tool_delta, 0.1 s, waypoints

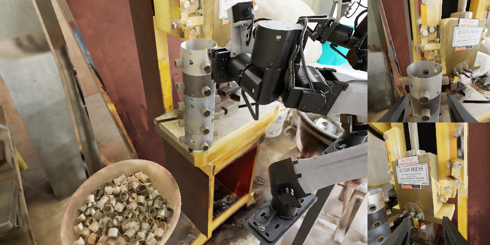R 370 192 783, -85 -28 43, 43 7 90, 44. L 80 185 523, -28 -3 96, 96 0 28, 55. Camera 568, -3 59 80, 100 5 0

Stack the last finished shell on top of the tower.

done
